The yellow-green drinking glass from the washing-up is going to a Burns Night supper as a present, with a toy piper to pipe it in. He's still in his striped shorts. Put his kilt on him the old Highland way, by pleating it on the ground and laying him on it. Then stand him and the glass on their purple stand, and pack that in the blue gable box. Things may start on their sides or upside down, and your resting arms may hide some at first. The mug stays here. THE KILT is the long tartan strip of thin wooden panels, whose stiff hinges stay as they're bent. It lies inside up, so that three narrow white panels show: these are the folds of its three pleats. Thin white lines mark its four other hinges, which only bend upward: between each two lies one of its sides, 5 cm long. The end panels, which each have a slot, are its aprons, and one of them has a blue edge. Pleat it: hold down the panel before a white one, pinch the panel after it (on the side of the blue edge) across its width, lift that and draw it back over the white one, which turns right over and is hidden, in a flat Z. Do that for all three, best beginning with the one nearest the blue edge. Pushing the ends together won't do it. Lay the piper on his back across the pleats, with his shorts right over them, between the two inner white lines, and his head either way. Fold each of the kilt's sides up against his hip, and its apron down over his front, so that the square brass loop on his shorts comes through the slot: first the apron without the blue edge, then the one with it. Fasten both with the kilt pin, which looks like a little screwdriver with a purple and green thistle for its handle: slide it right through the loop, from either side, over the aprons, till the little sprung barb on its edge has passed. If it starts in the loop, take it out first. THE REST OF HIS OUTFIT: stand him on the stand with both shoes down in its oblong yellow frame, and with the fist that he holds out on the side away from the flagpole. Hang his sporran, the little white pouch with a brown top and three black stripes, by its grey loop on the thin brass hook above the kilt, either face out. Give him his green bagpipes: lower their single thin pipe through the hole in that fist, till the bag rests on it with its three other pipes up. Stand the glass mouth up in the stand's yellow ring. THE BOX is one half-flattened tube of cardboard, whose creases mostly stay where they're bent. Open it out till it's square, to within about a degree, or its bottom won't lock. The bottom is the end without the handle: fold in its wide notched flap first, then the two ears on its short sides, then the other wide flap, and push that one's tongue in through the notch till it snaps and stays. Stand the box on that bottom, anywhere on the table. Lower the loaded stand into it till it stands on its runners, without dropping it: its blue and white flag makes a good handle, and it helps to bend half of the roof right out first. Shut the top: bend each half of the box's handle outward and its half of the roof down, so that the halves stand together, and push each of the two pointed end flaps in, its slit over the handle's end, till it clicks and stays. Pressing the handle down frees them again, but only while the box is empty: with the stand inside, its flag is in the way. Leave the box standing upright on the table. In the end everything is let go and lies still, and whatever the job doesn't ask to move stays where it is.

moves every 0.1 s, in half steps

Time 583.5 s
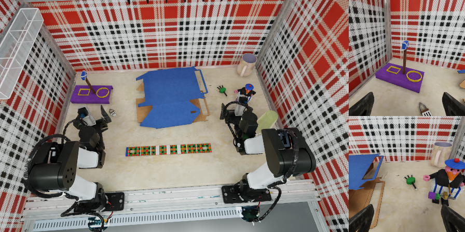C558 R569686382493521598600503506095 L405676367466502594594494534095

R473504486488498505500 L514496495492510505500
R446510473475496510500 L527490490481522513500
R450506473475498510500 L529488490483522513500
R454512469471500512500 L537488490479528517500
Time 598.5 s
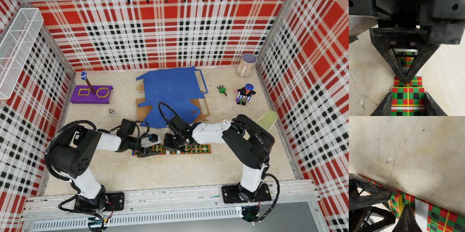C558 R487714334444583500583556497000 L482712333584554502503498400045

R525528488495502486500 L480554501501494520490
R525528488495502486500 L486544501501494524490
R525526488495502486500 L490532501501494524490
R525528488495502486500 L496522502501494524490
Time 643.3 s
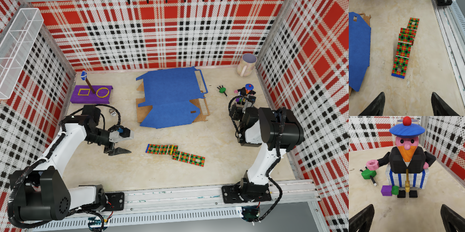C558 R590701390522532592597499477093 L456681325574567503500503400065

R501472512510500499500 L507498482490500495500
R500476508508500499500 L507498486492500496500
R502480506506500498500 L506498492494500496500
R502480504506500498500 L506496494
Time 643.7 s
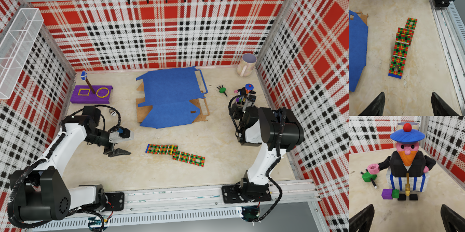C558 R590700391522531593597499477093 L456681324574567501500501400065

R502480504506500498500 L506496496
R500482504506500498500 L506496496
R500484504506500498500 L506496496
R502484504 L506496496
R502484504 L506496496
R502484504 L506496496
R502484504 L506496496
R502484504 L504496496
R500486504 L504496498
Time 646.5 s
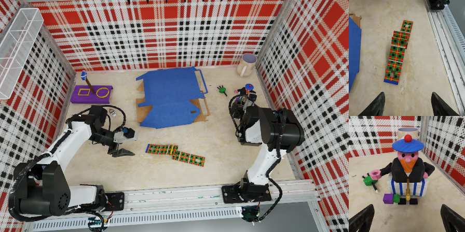C558 R591698392522528593597499477093 L462684323575566493494496400065

L611552559508520506500
L632556562512518505500
L646552561518514503500
L645546551520510501500
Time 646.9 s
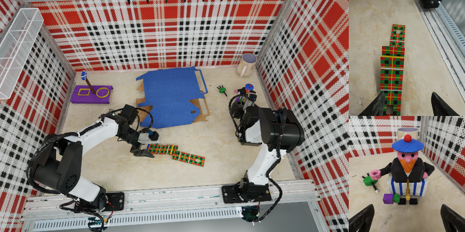C558 R591698392522528593597499477093 L482695324571566477478490403065

L628534544520506499500
L593518544520498497500
L555502548520494497500
L529490546520492497500
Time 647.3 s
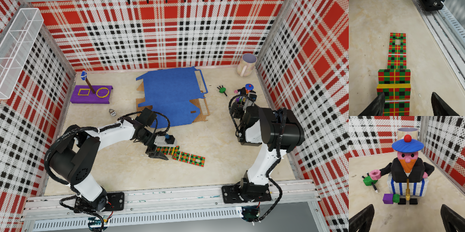C558 R591698392522528593597499477093 L495699324571566474473491404065

L517490543518492499500
L512492539518494499500
L510492537516494501500
L510492535516496501500
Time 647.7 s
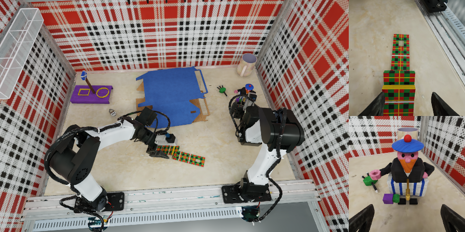C558 R591698392522528593597499477093 L496699325571566476475492404065

L510492533516496501500
L510492533516496501500
L508494533516496501500
L508494533516496501500
L508494533516496501500
L508494533516496501500
L508494533516496501500
L508492529514496501500
L507494520510498501500
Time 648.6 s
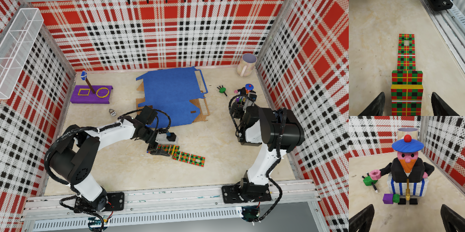C558 R591698392522528593597499477093 L496699328571567480476497403065

L503496510
L502498506
L502498504
L502498502
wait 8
R488496473494502504500
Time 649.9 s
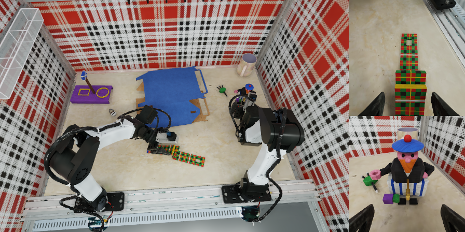C558 R591698392522528593597499477093 L497699329571568482476499403065

R477490444486504507500
R472494434482504507500
R458518433471502514500
R448552435461500520500
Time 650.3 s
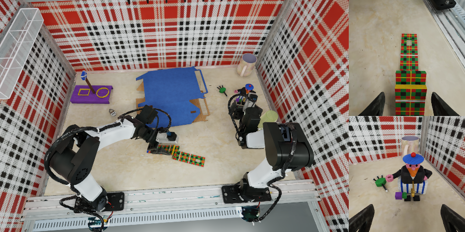C558 R585689384521528594597502478093 L497699329571568482476499403065

R448570437455498519500
R442566436455496521500
R438558438454496523500
R447552445459498521500
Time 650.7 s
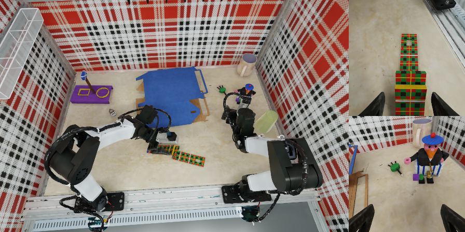C558 R574691377512541590598509483093 L497699329571568482476499403065

R448554441457498521460
R448556439455500521460
R446550441459498519460
R442544440459498519460
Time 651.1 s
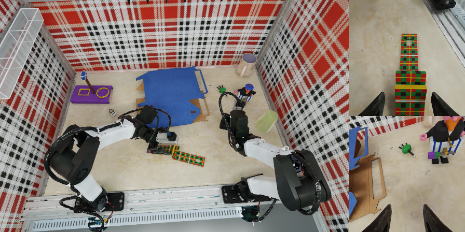C558 R564694370503555584597517485035 L497699329571568482476499403065

R442544436457498521460
R444542438459498519474
R442540436459496521492
R436540432456494523500
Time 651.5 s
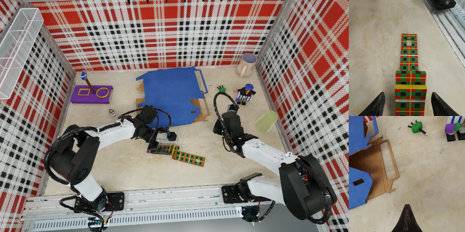C558 R554697362494566575596524486000 L497699329571568482476499403065

R436538434459494521500
R434538432457494521500
R434540430455494521500
R438540430455496519500
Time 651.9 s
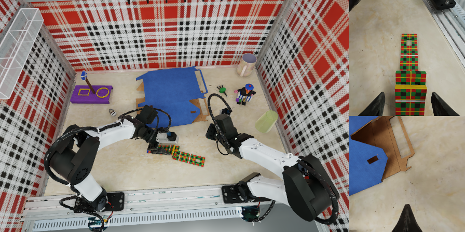C558 R543700354482575564593533487000 L497699329571568482476499403065

R436540428455496519500
R435542424453496519500
R444538430455496517500
R442536430455496517500
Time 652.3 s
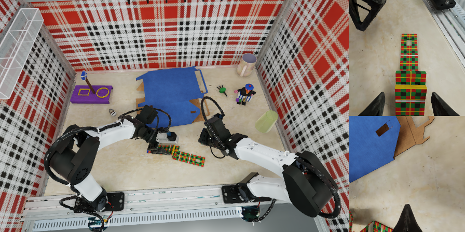C558 R532703346471581552590541485000 L497699329571568482476499403065

R440534428455496517500
R442534430459496515500
R438528434461496516500
R434524440463496518500
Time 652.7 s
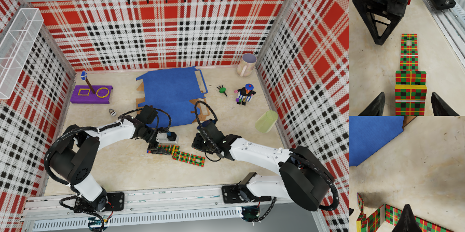C558 R522705337461584538586548482000 L497699329571568482476499403065

R431518446465494520500
R439516450467496518500
R449514457471496516500
R454514461473496512500
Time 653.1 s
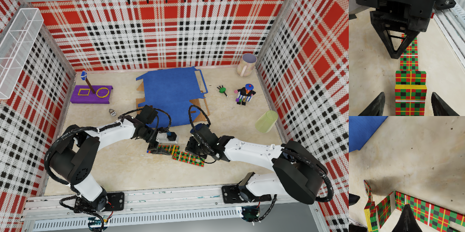C558 R513707331452584527582554479000 L497699329571568482476499403065

R464514466475498508500
R470514470480498507500
R476512474482498505500
R479514477484498503500
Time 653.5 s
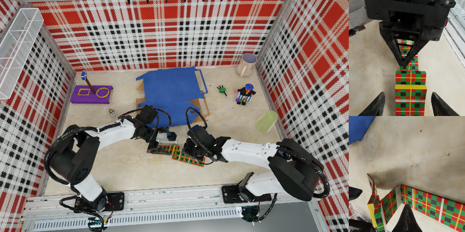C558 R509707328448582522579556476000 L497699329571568482476499403065

R483516477484496501500
R487514481486496499500
R493512486488498497500
R503512488488498495500
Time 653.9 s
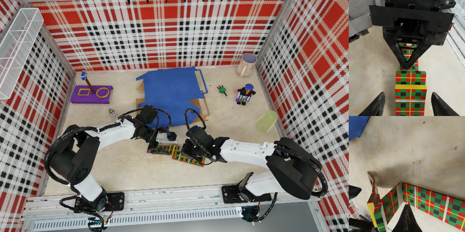C558 R508707327447582520578557475000 L497699329571568482476499403065

R509514489490498493500
R511514489490498493500
R509514487490498493500
R509514487490498493500
R509514487490498493500
R509514487490498493500
R509514487490498493500
R509514487490498493500
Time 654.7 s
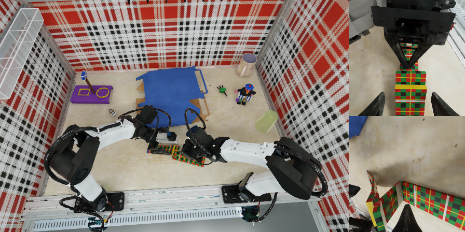C558 R508708326447582519578557475000 L497699329571568482476499403065

R507512490492498494500
R504510494494500496500
R502508498
R502506498
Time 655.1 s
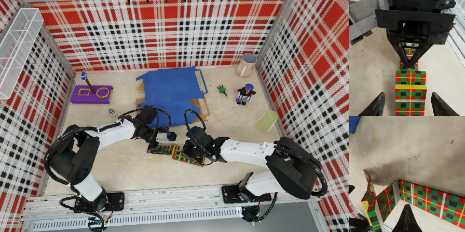C558 R508708325447583517579555474000 L497699329571568482476499403065

R502506498
R502506498
R502506498
R502506498
R502506498
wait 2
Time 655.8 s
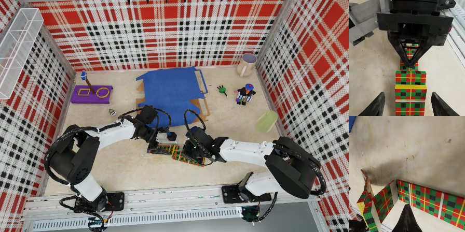C558 R509709325448584516580554474000 L497699329571568482476499403065

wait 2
R486508503 L504504496495498490500
R474516506 L509508491487498477500
R469524508 L511508485484498469500
R469522508 L513510479482500467500
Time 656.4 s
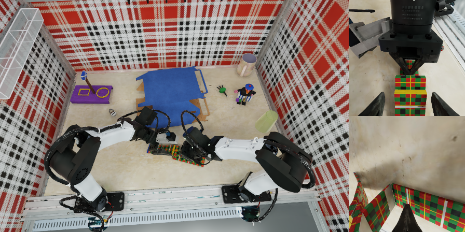C558 R507713325451586514581551471000 L498699328577561481476500403065

R482516507506500504500 L513506485482500465500
R490512505504500502500 L517502487484500463500
R500516500502500498500 L515502487484502465500
R508520495500500494500 L513500487486502467500
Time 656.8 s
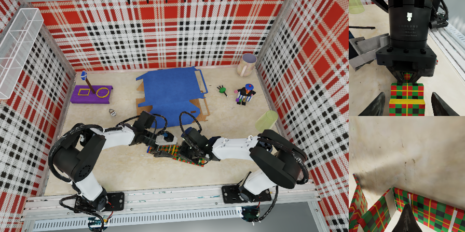C558 R505714325449585514580552472000 L501699326585549479476499403065

R512524493499500492500 L511498491488502471500
R512522493499500492500 L509498491488502471500
R512522493499500492500 L509500489486502469500
R512522493499500492500 L503502488488502475500
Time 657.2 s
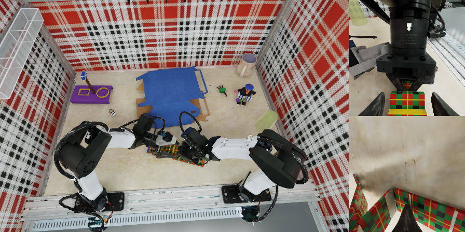C558 R505714326449585514580552472000 L503699326590537477476498403065

R512522493499500492500 L499502490489502483500
R512522493499500492500 L500494498497502490500
R513522491499500492500 L502494502500500494500
R512522493499500492500 L502498502
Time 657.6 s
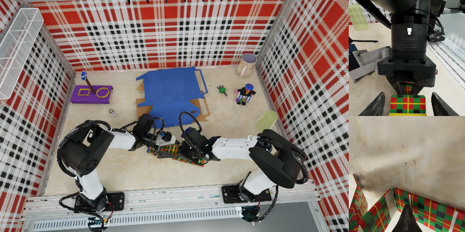C558 R505714326449585514580552472000 L504698326592533477476499403065

R513522491499500492500 L500500500
R512522493499500492500
R513522491499500492500
R513522491499500492500
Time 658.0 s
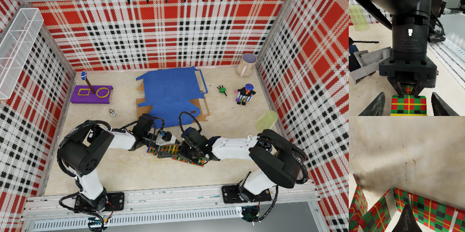C558 R505714326449585514580552472000 L505698326592533477476499403065

R513522491499500492500 L498502500
R512522493499500492500 L498504498
R513522491499500492500 L498504496
R513522491499500492500 L496506496
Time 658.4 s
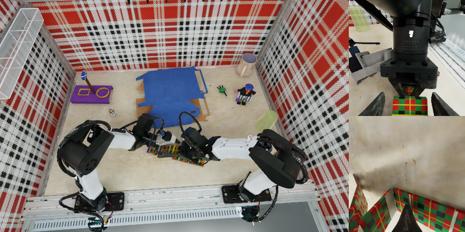C558 R505714326449585514580552472000 L505697327592532478477500403065

R513522491499500492500 L496506496
R513522491499500492500 L496506496
R515522491499500492500 L496506496
R515522491499500492500 L496506496
R515522491499500492500 L496506494
R513522491499500492500 L492510494
R515522491499500492500 L488514493494504500500
R515522491499500492500 L486514493494504500500
R515522491499500492500 L488512493494502500500
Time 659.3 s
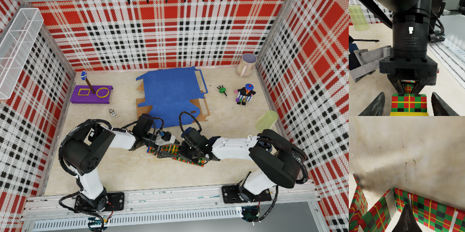C558 R505714326449585514580552472000 L504699326592531477476498403065

R513522491499500492500 L492508494
R513522491499500492500 L496504494500502500500
R515522491499500492500 L500500496502500500500
R515522491499500492500 L500502496502500500465
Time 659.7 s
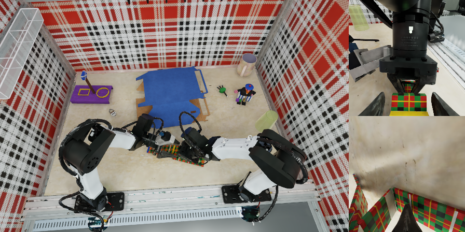C558 R505714326449585514580552472000 L504698326592531477476498403057

R513522491499500492500 L500502498502500500465
R515522491499500492500 L498502498502500500481
R515522491499500492500 L498504500502498502485
R515522491499500492500 L498504498502500502485
R515522491499500492500 L498504498502500502485
R515522491499500492500
R515522491499500492500
